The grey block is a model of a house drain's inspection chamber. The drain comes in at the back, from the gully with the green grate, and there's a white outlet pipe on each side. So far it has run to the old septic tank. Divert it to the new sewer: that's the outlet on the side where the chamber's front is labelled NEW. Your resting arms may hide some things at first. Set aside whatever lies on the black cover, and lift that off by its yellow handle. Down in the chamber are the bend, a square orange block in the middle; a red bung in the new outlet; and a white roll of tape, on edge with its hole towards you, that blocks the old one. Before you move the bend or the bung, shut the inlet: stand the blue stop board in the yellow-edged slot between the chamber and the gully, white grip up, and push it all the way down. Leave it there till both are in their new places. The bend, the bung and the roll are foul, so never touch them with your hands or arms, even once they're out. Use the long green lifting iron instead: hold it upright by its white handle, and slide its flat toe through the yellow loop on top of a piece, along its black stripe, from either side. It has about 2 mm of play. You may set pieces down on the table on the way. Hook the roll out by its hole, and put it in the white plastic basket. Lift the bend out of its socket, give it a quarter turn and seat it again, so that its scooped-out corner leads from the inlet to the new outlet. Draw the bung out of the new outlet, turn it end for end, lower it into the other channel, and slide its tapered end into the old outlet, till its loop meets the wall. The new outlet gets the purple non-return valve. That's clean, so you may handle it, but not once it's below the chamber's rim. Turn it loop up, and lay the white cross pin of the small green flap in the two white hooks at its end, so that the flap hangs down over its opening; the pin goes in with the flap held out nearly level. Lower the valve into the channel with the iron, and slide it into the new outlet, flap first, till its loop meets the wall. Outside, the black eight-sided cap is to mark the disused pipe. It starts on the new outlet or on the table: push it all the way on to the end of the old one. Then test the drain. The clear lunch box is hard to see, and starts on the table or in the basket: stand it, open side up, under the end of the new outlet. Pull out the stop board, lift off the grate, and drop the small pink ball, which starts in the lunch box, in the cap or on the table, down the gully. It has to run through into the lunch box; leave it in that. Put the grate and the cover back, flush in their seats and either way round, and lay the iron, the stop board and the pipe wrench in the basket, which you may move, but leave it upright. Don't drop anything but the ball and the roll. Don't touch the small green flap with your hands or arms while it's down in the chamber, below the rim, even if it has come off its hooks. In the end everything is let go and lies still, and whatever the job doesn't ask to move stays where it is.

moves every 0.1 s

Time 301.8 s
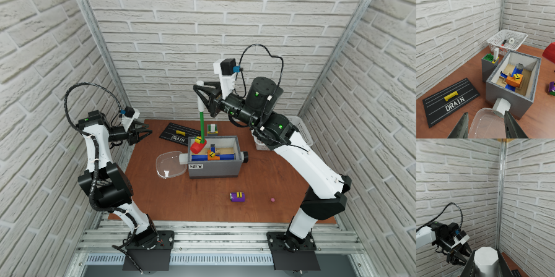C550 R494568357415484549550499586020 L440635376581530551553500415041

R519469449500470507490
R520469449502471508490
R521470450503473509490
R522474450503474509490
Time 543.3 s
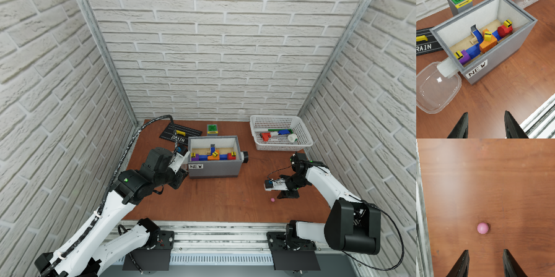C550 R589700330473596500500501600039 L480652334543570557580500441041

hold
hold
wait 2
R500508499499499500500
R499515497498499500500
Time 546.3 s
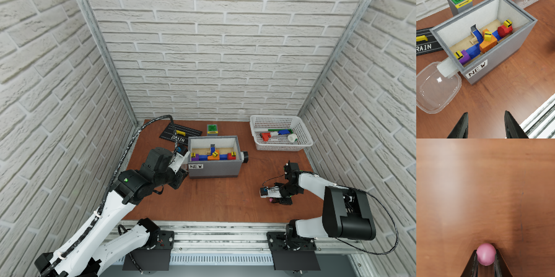C550 R588717328473596499500501600019 L480652334543570557580500441041

R501500500500500499494
R501500500500500499494
R501500500500500500504
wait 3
R503487502501500499500 L505493511502498499500
R504474504 L510485521504496497500
R505464503 L513480532506493497500
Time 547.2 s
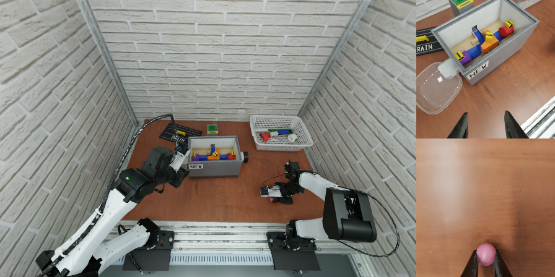C550 R588713329474597500500500600019 L481652336541570558581500442041

R504459502 L516476540507491496500
R502472494 L516476542507490496500
R499484489496499502500 L516476541507490496500
R498493489496499502500 L515477539507491496500
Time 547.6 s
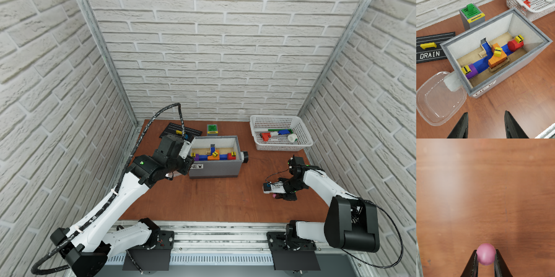C550 R589706329475597500501500600019 L485649348536569562586501449041

R499494494498499502500 L515477538508491496500
R499494498 L515479538508491496500
R499495500 L515481539507491497500
R499495501 L516483539507490497500
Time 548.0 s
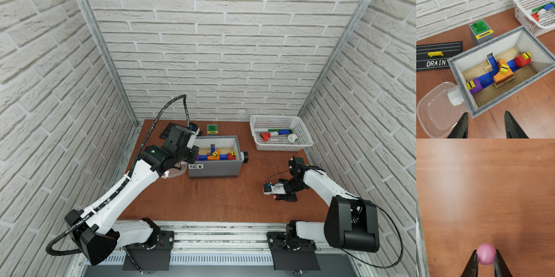C550 R589706328474597498500502600019 L489646359531567567590502456041

R499495502 L516484540507490497500
R499495502 L516486540507490496500
R498497501 L516486541508490496500
R498498500 L516487540508490496500
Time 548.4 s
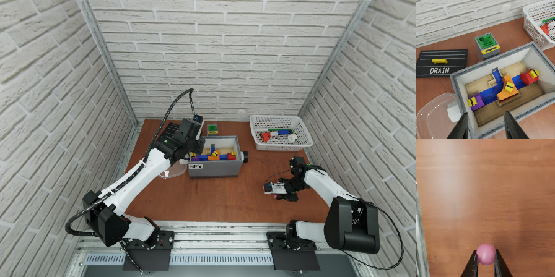C550 R589705328474597499500501600019 L494646370525565572593503464041

R498500500 L516488540508490496500
L516490539508490496500
L516491539508490496500
L516493538508490496500
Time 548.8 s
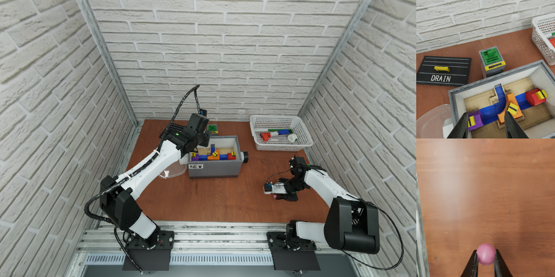C550 R589705328473596499500501600019 L499647382520562576596503473041

L516494538508490496500
L516496538508490496500
L516497538508490496500
L516499537508490496500
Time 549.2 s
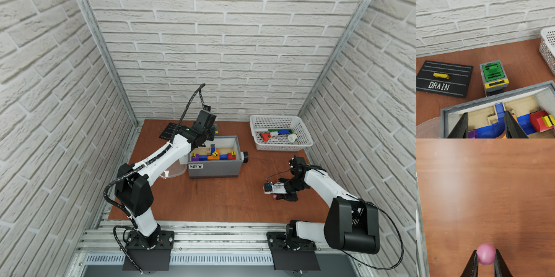C550 R589705328473596499500501600019 L503650393514559580598503481041

L517500537508490496500
L516502536508489496500
L516504536508489495500
L515506534508489495500
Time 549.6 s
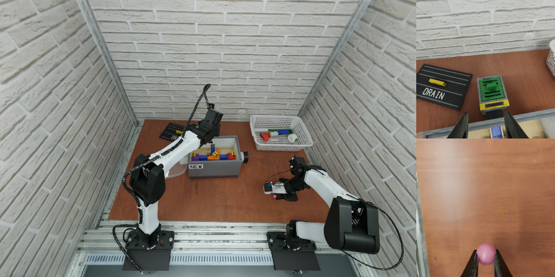C550 R589705328473596499500501600019 L508654403508555583599502490041

L514507534508490496500
L512511530507490497500
L510514526505490498500
L507507519505492498500
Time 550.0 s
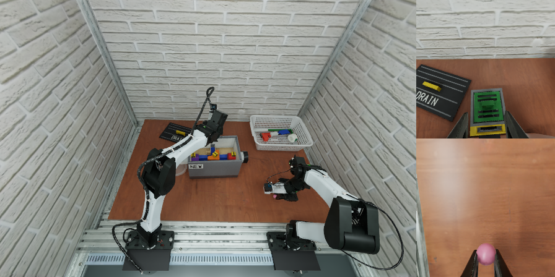C550 R589705328473596499500501600019 L511661411501553585600501498041

L505498513505494498500
L503491508505496498500
L503488506505497498500
L503491505504497499500
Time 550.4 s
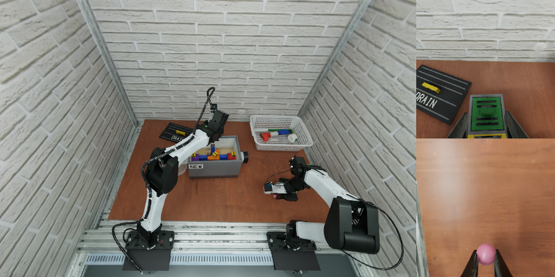C550 R589705329473596500500500600019 L511661413499551586600500501041

L503495504503498499500
L503496503502498499500
L503498502
L502499502
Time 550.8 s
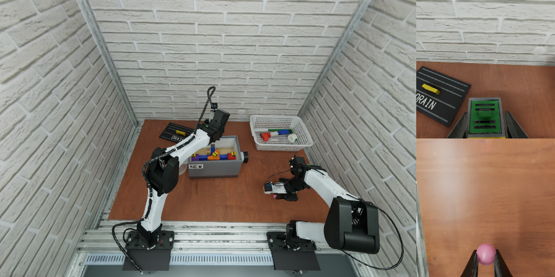C550 R589705329473596500500500600019 L512659414498550587600499502041

hold
hold
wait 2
L497512501499501502500
L493523503497501503500
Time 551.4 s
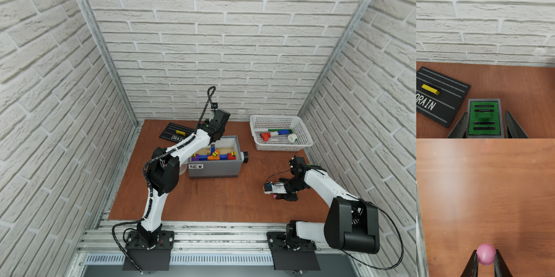C550 R589705329473596499500500600019 L512659414498549587600499503041

L493529505497501502500
L494532506496502502500
L495528506497502502500
L495521505498502502500
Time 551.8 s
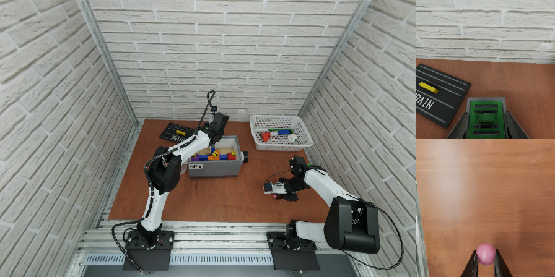C550 R589705329473596499500500600019 L512666416497550586600500503041

L497515503498502501500
L498511501498502501500
L497511502499502501500
L496511504499501501500
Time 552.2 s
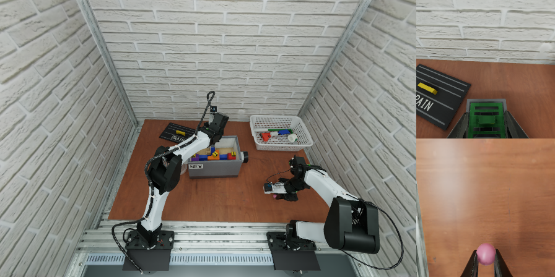C550 R589705329473596499500500600019 L512666417497549587600500503041

L497513505
L498515505499501501500
L499514505
L500511505500501500500
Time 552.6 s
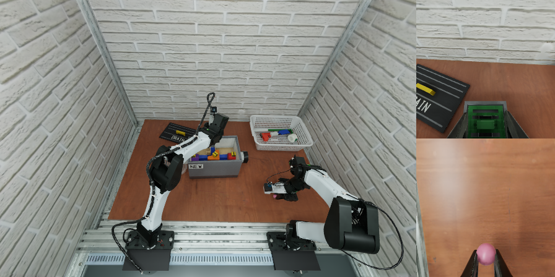C550 R589705329473596499500501600019 L512668418497549587600499504041

L499508503
L498507502
L497506501
L497507501
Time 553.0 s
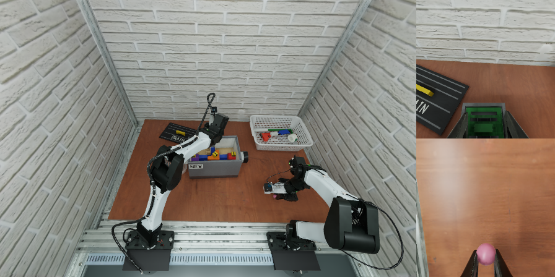C550 R589705328473596499500501600019 L512668418497548587600499504041

L497507501
L497507500
L497508500
L498508499
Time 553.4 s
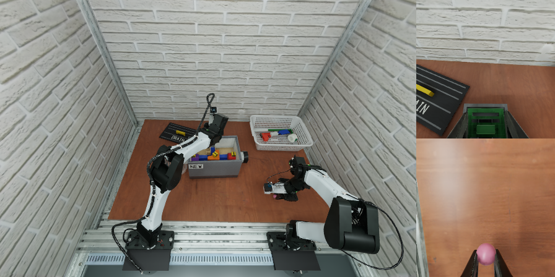C550 R589705328473596499500501600019 L512669419497549587600499504041

L499505499
hold
hold
hold
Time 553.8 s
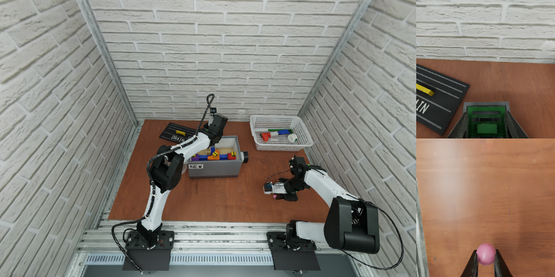C550 R589705328473596499500501600019 L512670419498550587600500503041

hold
hold
L500499500500500500467
L500499500500500500467
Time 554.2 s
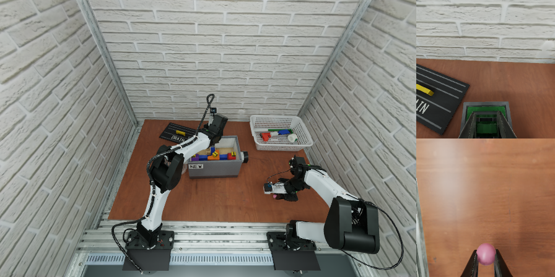C550 R589705328473596499500501600019 L512670419498550587600500503021

L500499500500500500484
L500499500500500500491
L500499500500500500491
L500499500500500500491
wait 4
R498497508500501500500 L500477493502500499490
R495494516501502501500 L501453486503501498490
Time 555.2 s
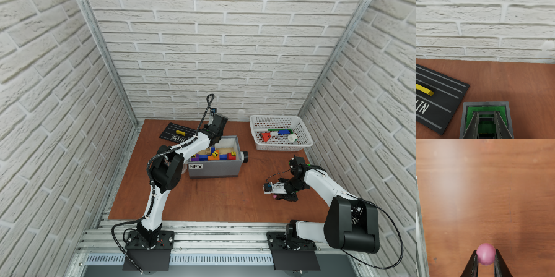C550 R589705328473596498500502600019 L511670418498550587600500503018

R492485533505504501500 L499442481503501498490
R490474550511507502500 L496433477503500498490
R489470554513508503500 L487439480505501496490
R488472549511508504500 L478455486505501496490
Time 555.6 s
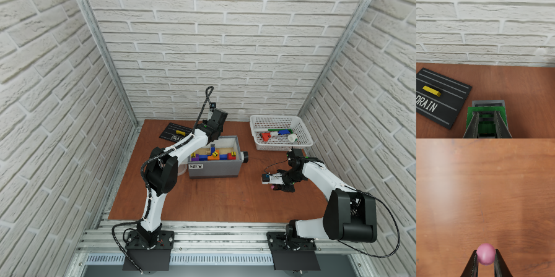C550 R587700340473596506505495600019 L510658414499549587600499501018

R486473544509508505500 L470470488504501497490
R484472544509508505500 L468479490503501498490
R483471544509507506500 L469478490504501498490
R483471542509507506500 L473473489505501497490
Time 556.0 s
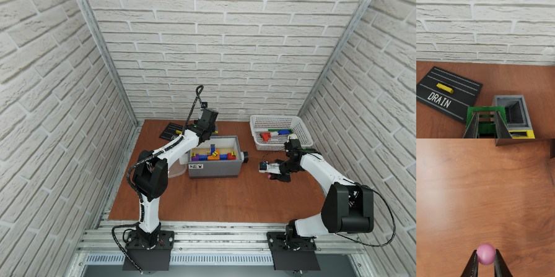C550 R584694352471595514512489599019 L499656411499550587600499502018

R481471542509507507500 L474474487506501497490
R479470544510507508500 L474478487506501497490
R478469543510507508500 L475496489504501499490
R478469542510506508500 L478511492502500500490
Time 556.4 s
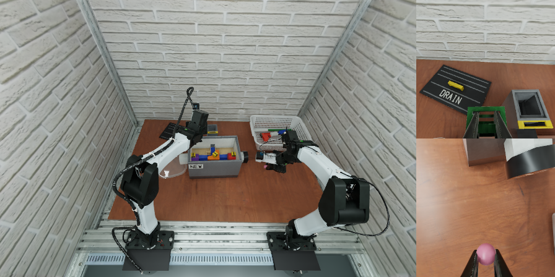C550 R579687362468592520518485597019 L490657407498550587600500503018

R477469542510506509500 L485514496501500501490
R475467543510506510500 L491509497
R473467543510506510500 L497495500504501498490
R473467541510506510500 L500488500505500498490
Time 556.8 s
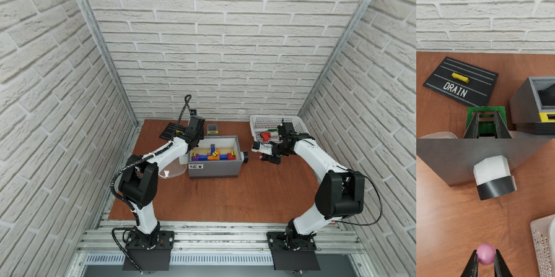C550 R574681372463589527524481595019 L486665406496553585600502503018

R471467540509506511500 L501483501505500497490
R471466540509506511500 L501483500505500497490
R469465541510505512500 L501483500505500498490
R468465540510505512500 L501483500505500498490
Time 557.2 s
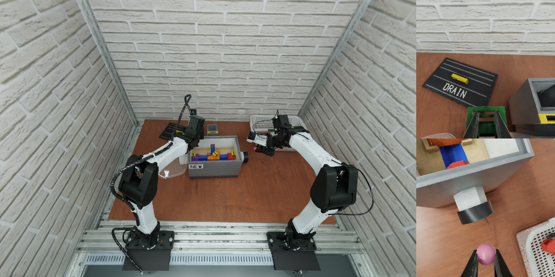C550 R567676382459585533531479593019 L486664407497552585600502503018

R467466538510504513500 L500484500504500498490
R467466538509504513500 L500487499503500498490
R465466538509504514500 L500492499
R462465538509504514500 L500497500
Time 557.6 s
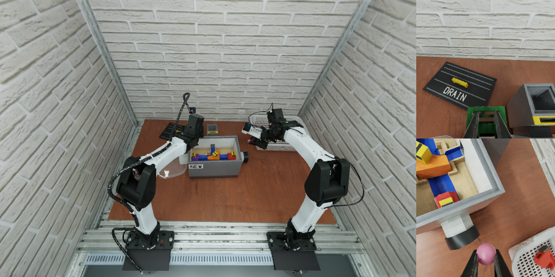C550 R559671391453580537537480591019 L486660406498549587600500503018

R461465536509504515500
R461466535509503515500
R461466534509503515500
R460467533508503515500
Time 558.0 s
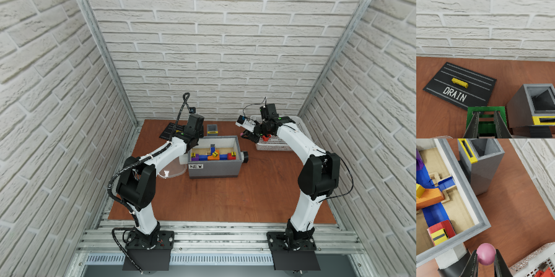C550 R549668399447575540542482589019 L486660406498549587600500503018

R457467532508502516500
R455468532508502517500
R455469530507502517500
R456470529507502517500
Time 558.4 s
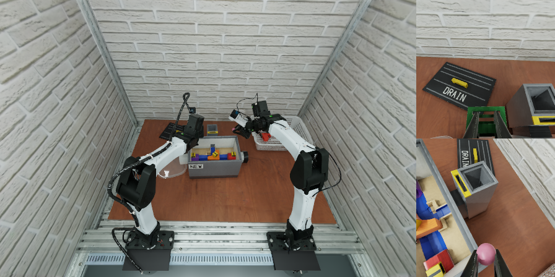C550 R538666406441569541546487588019 L486660406498549587600500503018

R455471527507501517500
R454472526507501517500
R452474525506500518500
R450475524505500518500
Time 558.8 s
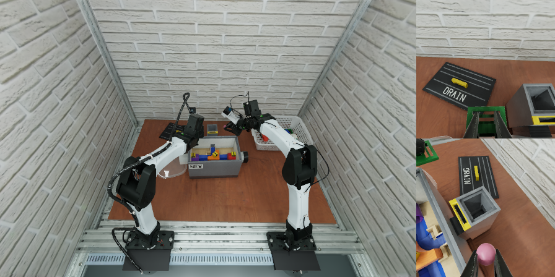C550 R526667411434563541549494587019 L486660406498549587600500502018

R452478521505500518500
R454479519505500517500
R461488515505500514500
R465495514504500512500
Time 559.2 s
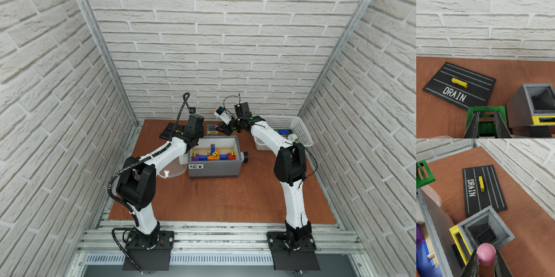C550 R516671414429559539550502587019 L486660406498549587600500502018

R473492514507500510500
R478487514509500509500
R484487511508500507500
R487486509507499506500
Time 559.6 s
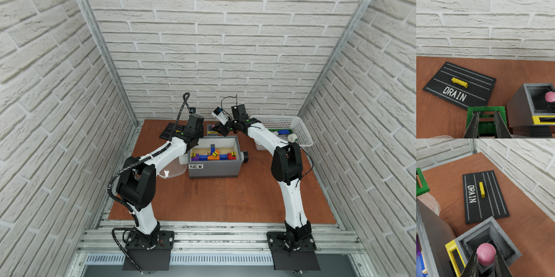C550 R512673416427555541550503586019 L486660406498549587600500503018

R489485507507499505500
R490485506507499505500
R490485506506499505500
R490486506506499505500
